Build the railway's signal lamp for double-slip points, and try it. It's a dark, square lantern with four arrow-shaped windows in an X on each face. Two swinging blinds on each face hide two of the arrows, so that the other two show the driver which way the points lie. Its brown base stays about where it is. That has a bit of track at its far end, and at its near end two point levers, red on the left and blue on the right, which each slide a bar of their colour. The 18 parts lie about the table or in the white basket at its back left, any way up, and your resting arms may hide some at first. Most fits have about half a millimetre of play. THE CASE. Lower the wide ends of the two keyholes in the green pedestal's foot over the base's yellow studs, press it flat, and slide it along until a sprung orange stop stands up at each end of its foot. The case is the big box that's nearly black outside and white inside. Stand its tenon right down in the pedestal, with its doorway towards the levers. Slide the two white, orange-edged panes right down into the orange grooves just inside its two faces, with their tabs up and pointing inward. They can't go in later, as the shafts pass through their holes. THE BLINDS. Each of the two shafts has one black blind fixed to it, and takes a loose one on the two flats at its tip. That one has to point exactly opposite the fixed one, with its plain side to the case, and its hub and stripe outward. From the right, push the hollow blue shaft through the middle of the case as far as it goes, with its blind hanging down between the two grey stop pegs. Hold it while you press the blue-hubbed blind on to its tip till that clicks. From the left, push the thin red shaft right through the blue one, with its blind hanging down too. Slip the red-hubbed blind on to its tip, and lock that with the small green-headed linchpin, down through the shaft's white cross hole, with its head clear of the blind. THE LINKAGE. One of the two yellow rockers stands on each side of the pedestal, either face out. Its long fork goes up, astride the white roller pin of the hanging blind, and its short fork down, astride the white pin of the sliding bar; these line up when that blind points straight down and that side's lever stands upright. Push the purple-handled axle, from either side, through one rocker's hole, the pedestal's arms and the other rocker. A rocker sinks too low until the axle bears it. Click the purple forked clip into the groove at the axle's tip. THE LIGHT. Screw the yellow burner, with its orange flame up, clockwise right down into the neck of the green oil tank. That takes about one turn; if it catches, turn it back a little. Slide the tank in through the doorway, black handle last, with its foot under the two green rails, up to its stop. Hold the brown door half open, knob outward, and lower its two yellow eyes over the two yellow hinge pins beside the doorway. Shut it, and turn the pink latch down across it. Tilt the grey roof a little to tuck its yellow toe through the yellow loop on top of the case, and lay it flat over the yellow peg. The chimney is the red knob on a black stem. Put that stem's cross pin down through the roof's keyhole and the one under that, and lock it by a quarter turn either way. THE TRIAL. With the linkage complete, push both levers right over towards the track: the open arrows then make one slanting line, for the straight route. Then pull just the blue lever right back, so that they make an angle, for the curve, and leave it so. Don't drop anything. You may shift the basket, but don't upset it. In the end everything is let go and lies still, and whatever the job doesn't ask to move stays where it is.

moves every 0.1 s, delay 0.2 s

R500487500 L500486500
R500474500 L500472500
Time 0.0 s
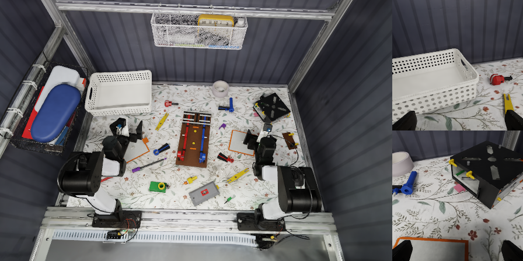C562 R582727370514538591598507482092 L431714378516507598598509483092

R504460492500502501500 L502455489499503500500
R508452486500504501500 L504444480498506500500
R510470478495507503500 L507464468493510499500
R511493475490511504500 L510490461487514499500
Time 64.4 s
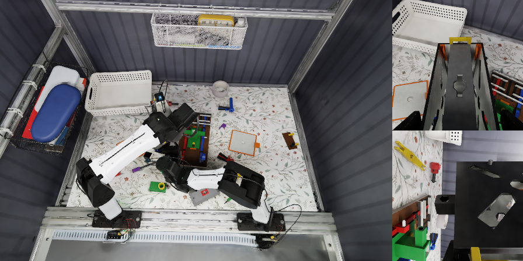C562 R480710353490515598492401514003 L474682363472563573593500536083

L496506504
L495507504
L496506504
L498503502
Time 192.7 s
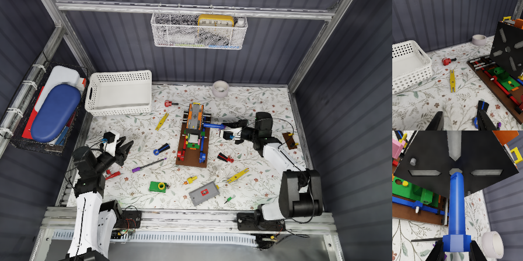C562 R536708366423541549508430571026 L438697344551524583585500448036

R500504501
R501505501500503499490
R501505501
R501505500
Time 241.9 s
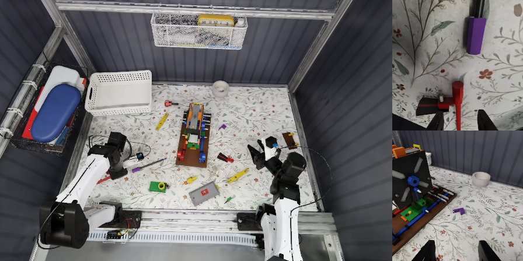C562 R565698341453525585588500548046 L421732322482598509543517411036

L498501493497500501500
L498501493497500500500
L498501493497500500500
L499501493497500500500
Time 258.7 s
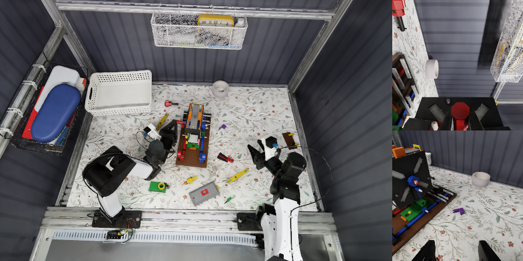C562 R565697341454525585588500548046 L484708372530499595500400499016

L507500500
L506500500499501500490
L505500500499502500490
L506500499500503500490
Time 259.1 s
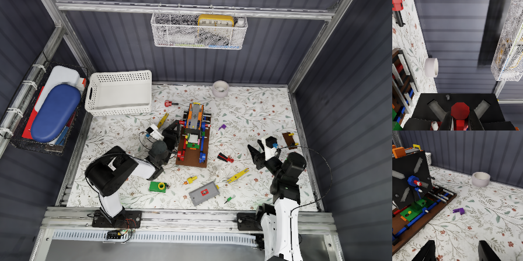C562 R565697341454525585588500548046 L486708372530500595500400499016

L508500498500504500490
L507500498500504500490
L506500499500503500490
L506500499500503500490
L506500499500503500490
L506500499500503500490
L506500499500503500490
L505500499500503500490
L505500499
L504500499
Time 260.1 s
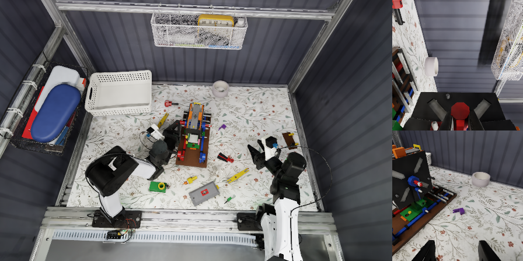C562 R565697341454525585588500548046 L487708372531500595500400500016

L504500499
L504500499
L504500499
L503500499
L503500499
L503500499
L502500500
L501500500500500500490
L500500500
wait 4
R496505499494505500500
R492510498488510500500
R490515496483515500493
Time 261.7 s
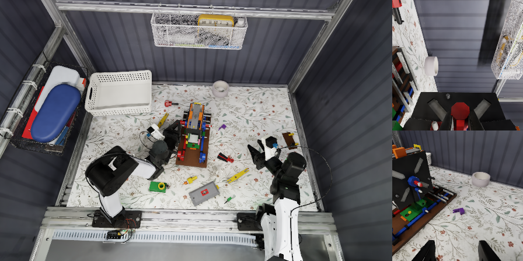C562 R565698341455526585588500547046 L487708372532500595500400499016

R495517497480520500493
R502518498479525500492
R505520499478527500495
R507520498478528499500
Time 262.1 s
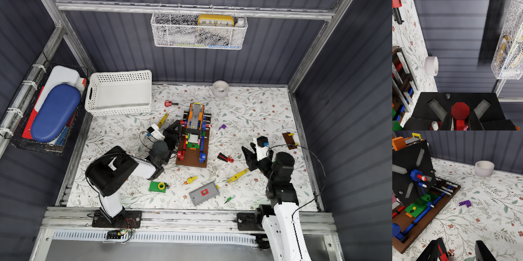C562 R557702339462540584592508538036 L487708372532500595500400499016

R509519498478529499500
R509517498479529499500
R508517497480529498500
R507517496481528498500
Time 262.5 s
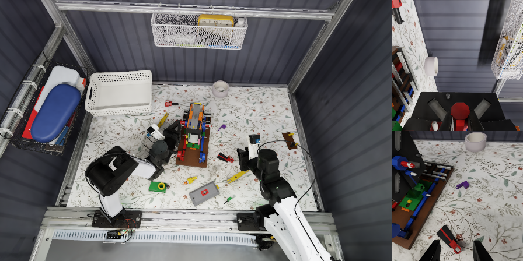C562 R554707338476556579597513520035 L487708372532500595500400499016

R506516495481528498500
R506515495482527498500
R504514494482526498500
R503514492482526498500
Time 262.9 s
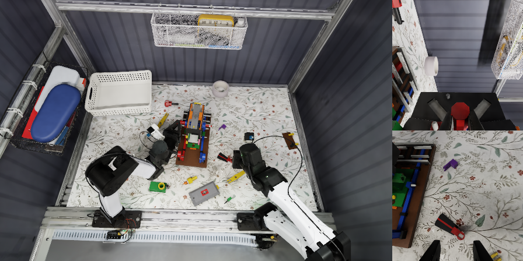C562 R552713338493573568599513496035 L487708372532500595500400499016

R502515491482525498500
R502516490481524497500
R502516489481524497500
R501516489481523497500
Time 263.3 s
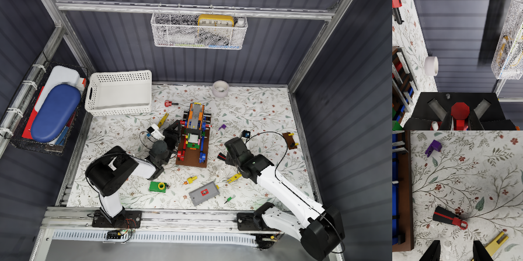C562 R549719337507586551595510471035 L487708372532500595500400499016

R501516488481522497500
R503511488485516497500
R504511489489510497500
R505510490493506498500
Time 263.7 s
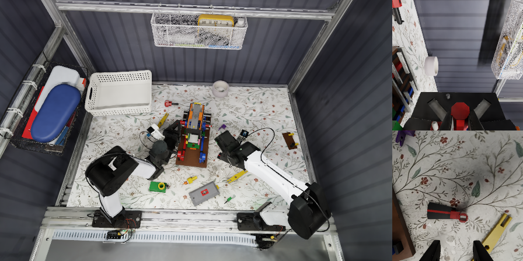C562 R548723337515592536589504454035 L487708372532500595500400499016

R504510492495504498500
R504512494495503497500
R505514494495503497500
R505516494495502496500
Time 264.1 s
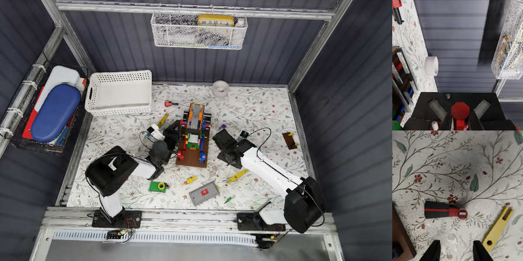C562 R547725336515593533586503450035 L487708372532500595500400499016

R506514494495502497500
R506511494495502497500
R506509494496502497500
R505508493496501497500
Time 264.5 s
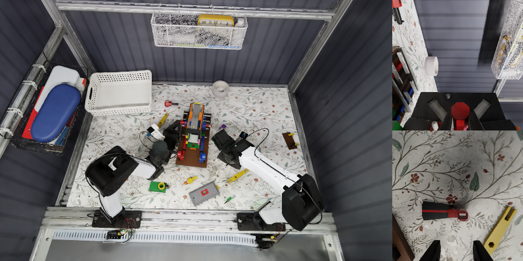C562 R547727336516594532586503449035 L487708372532500595500400499016

R506507493496501497500
R506507492496501496500
R506507493496501496500
R505504494497500497500
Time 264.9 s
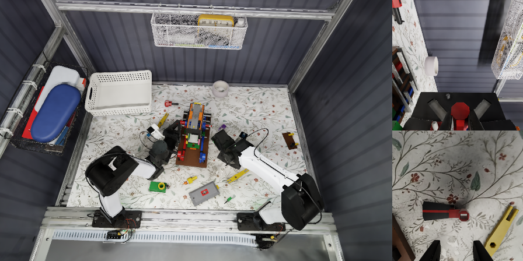C562 R547728336516594531586502448035 L487708372531500595500400499016

R505502496
R503500497
R502499499
hold
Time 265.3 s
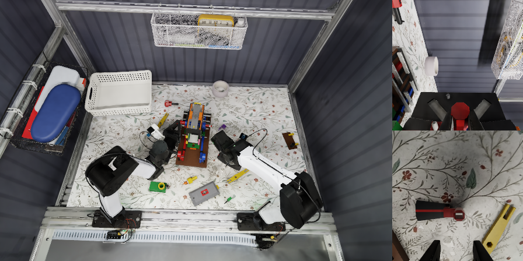C562 R548729335518594529585500448035 L487708372531500595501400499016

hold
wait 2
R502508504
R503516506
R503516507
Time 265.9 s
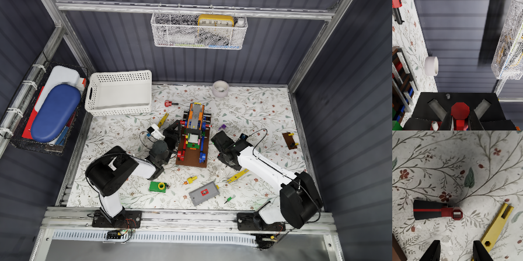C562 R548729334518594528586499448035 L487708372531500595501400499016

R501516509
R499514511
R498514511
R498511509
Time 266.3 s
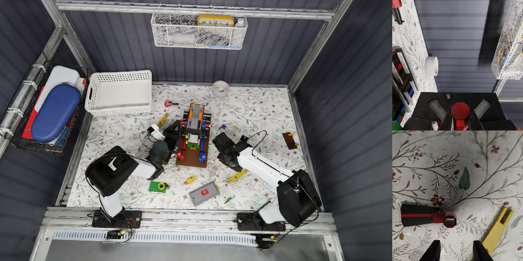C562 R550734335519594527585498448035 L487708372531500595501400499016

R498509508
R498508508
R498509507
R499511507
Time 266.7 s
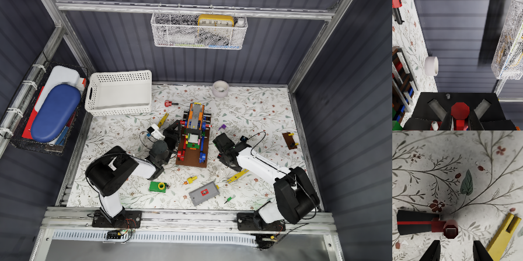C562 R551737336519594527585498448035 L487708372531500595501400499016

R499511507
R499508506
R497505506
R497503505
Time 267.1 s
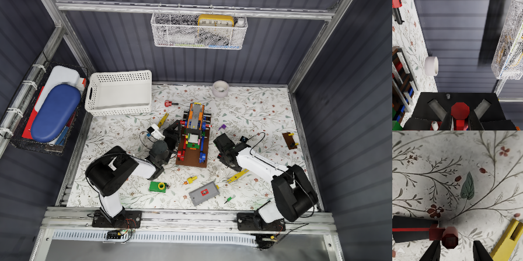C562 R551740337520594527585497448035 L487708372531500595501400499016

R497502504
R498502503
R498502503
R498502502
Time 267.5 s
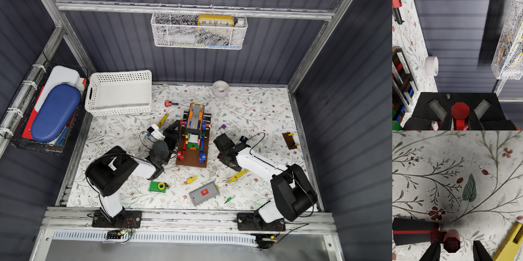C562 R551740337519594528586498448035 L487708372531500595501400499016

R498502501
hold
hold
hold
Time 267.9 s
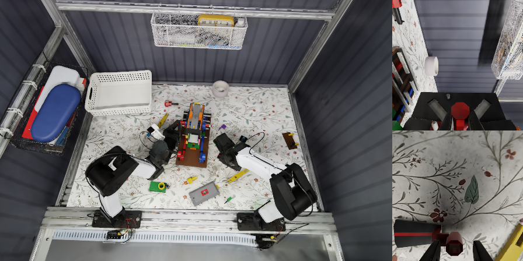C562 R551740338519594529586499448035 L487708372531500595501400499016

hold
R500500499500500501481
R500500499500500501481
R500500500500500500489
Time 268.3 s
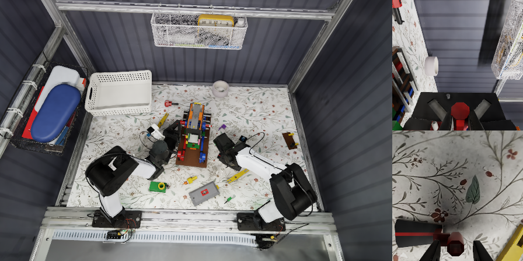C562 R551741338518594529586499449026 L487708372531500595501400499016

hold
R500498501
R500498501
R500498501500501500485
R500498501500501500485
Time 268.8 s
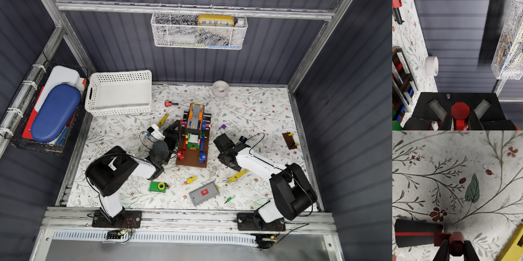C562 R551741338518594528586499449015 L487708372531500595501400499016

R499498502501501500486
R499498502501501501486
R499498503501500501486
R499498502
R499498502
R499498502
R499498501
R499499501
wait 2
R498486503
R497472505
R495469509503498508490
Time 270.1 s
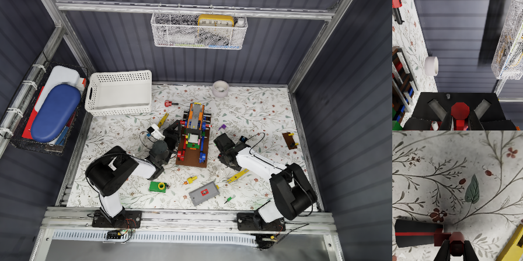C562 R550739339518594529586500448015 L487708372531500595501400499016

R496474508505497515490
R498484505505495520490
R494490505505492523490
R489493507505490525490
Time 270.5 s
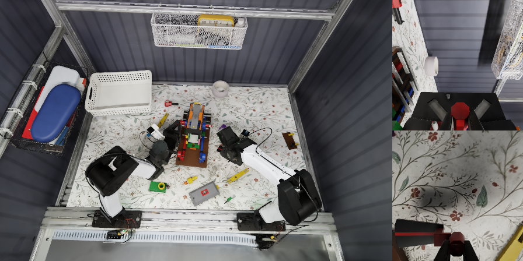C562 R550730343507593535584514448015 L487708372531500595501400499016

R484492510507489526490
R481490513509488527490
R480488513510488528490
R480486514511488529490
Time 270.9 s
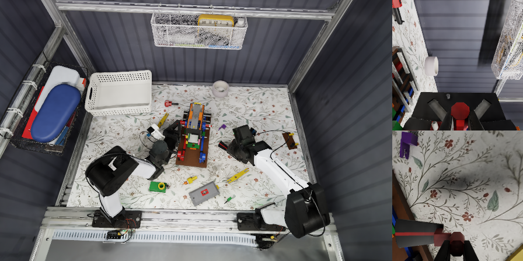C562 R549727346480589541580539454015 L487708372531500595501400499016

R479484515511488529490
R478483515512488529490
R478481515513488529490
R478482514513488529490
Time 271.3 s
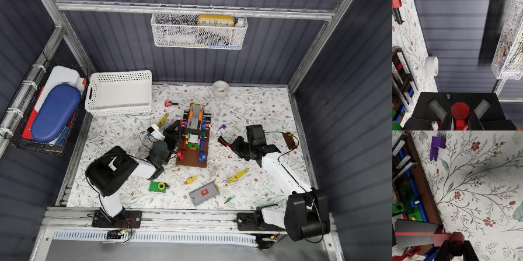C562 R548724351459578547570560461015 L487708372531500595501400499016

R479482514513488529490
R479483514513488530490
R480482514512489530490
R481480513513489531490
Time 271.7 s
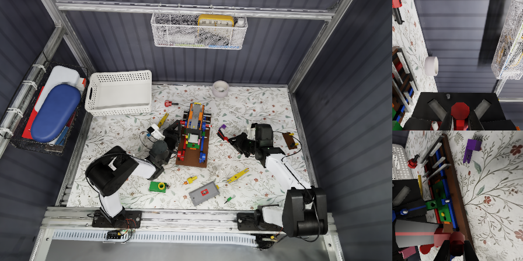C562 R545720356438559551554580473015 L487708372531500595501400499016

R481477513514489531490
R482475512514490530490
R483473512515490530490
R482470511516490530490
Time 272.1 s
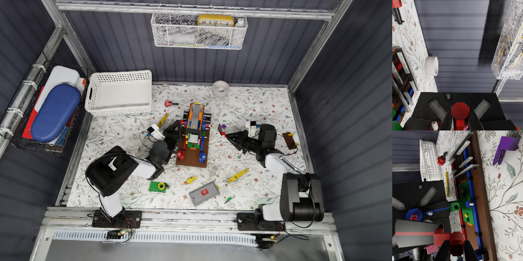C562 R541717361421532551528595484015 L487708372531500595501400499016

R483469509516490529490
R482470504514492521490
R482471499513493514490
R483474496511495508490
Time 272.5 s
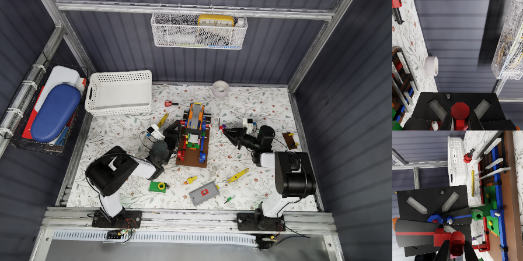C562 R538714367414509550505600492015 L487708372531500595501400499016

R484482495508496504490
R486490497505497502490
R487493500504498502490
R488494501504499501490
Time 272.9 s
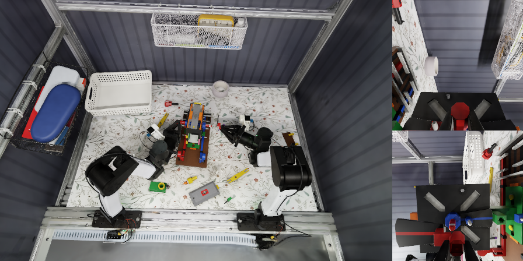C562 R534710366412502547501600497015 L487708372531500595501400499016

R490496502503500501490
R494499501
R496500501
R497500501
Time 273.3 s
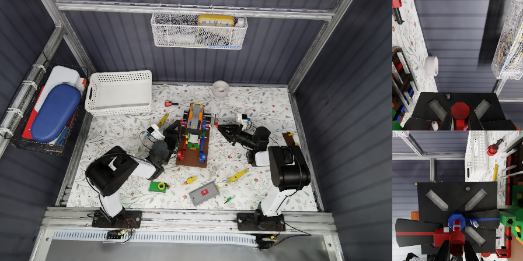C562 R531708366411501546501600498015 L487708372531500595501400499016

R497500500
R497500500
R497500500
hold
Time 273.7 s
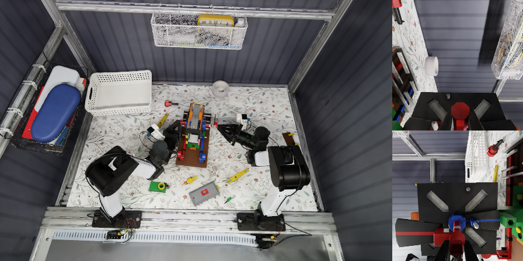C562 R531708367411501546500600499015 L487708372531500595501400499016

hold
hold
hold
hold
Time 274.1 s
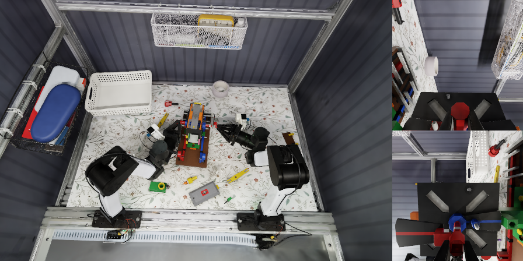C562 R531708367412500547500600501015 L487708372531500595501400499016

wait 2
R498501498500499500490
R496501496500498501490
R495501497
R494501497
R495500498
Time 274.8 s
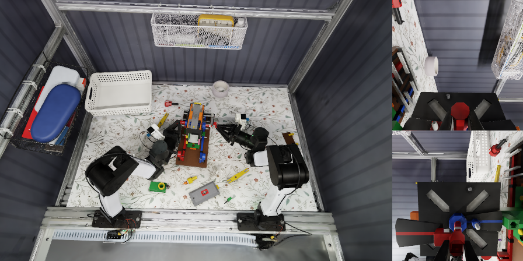C562 R530708366411499546500600501015 L487708372531500595501400499016

R495499499
R496500500
R495500501
R497500501
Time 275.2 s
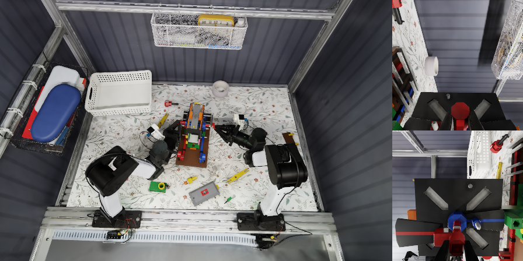C562 R528708366411499545499600501015 L487708372531500595501400499016

R499499502
R501499502
R501499502
hold
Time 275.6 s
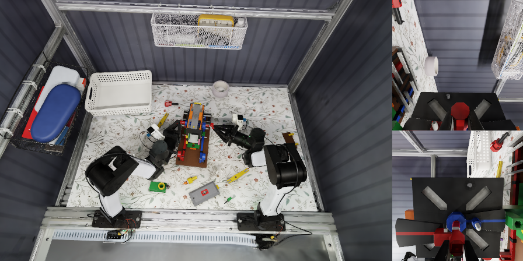C562 R527708366411499545499600501015 L487708372531500595501400499016

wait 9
R498500500
R497500500
R496500500
R495500500
R492500500
R490500500
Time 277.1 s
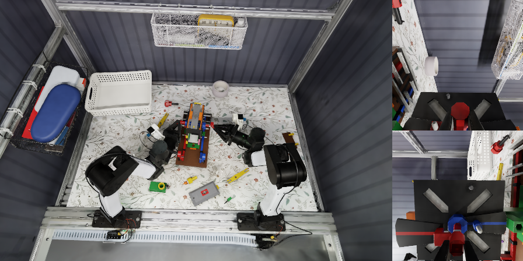C562 R526708367411499545499600501015 L487708372531500595500400499016

R491501499
R491501500
R491501500
R492501500
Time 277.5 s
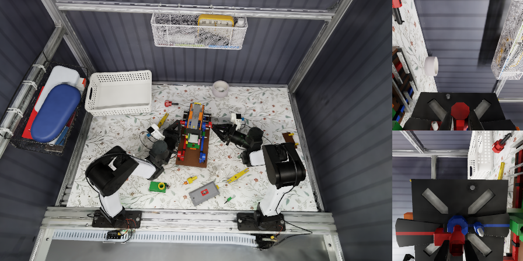C562 R524708367411499545499600501015 L487708372531500595500400499016

R492501500
R491501500
R492501500
R491501500
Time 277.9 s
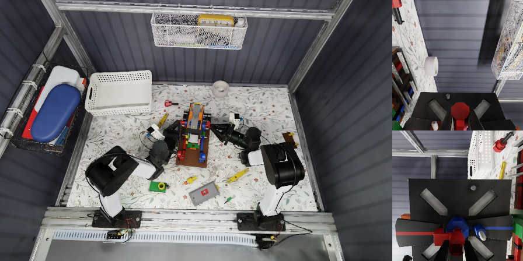C562 R522708367411499545499600501015 L487708372531500595500400499016

R491501500
R492501500
R494501500
R497501500
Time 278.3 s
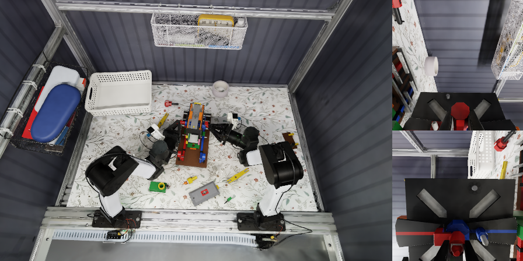C562 R520708367411499545499600501015 L487708372531500595500400499016

R498501499
R498501499
R498501499
R498501499
hold
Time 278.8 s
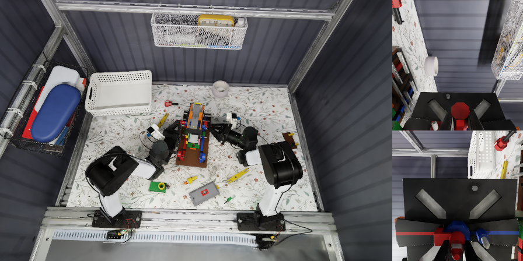C562 R520708367411499545499600501015 L487708372531500595500400499016

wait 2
R500500500
R499500499
R498500499
R498500498
R497500498500498500490
R497500498
R497500498
R497500498
R497500497
R497500498
R498500498
R498500498
R498500498
R498500498
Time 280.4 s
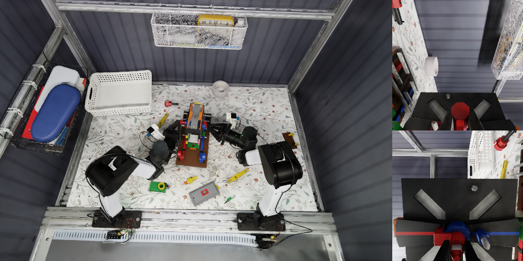C562 R519708367411499545499600501015 L487708372531500595500400499017

R498500498
R498500498
R498500498
R498500498
R498500498
R499500499
R500500500500500500490
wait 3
R500500500500500500520 L499500501
R500500500500500500520 L496500502
R500500500500500500517 L496500502
R505500504 L497499501
R506500504 L497499501
R505500504 L497499501
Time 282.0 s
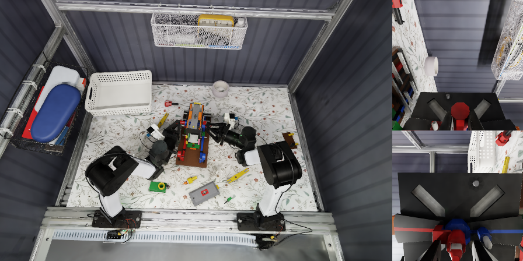C562 R518708366410499543499600501034 L487708372531500595500400500017

R505500504 L497499502
R504500503 L497500501
R503500503 L497500501
R503500502 L497499501
R502500502 L497499501
R502500501 L497500501
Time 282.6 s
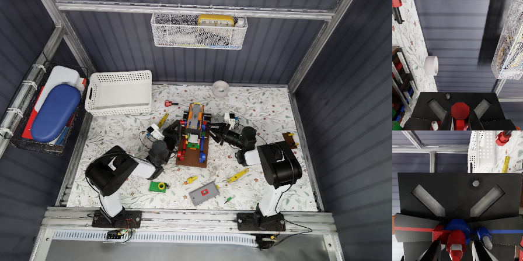C562 R518708366410499543499600501034 L487708372532500595500400500017

L497500501
L497499501
L497499501
L498500500
L498500500
L498499500
L498500500
L498500501
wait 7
R513501494
R525502487
R529503475498501496500
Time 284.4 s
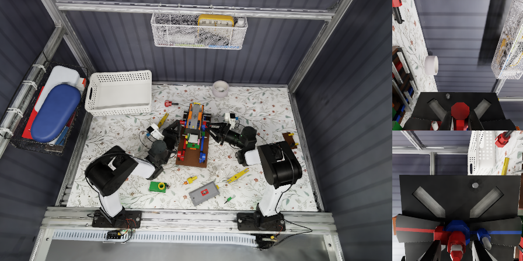C562 R520710366411500545500600499034 L487708372533500595500400500017

R523499465497500493500
R513496460494499487500
R507501461490499483500
R507514463485500480500
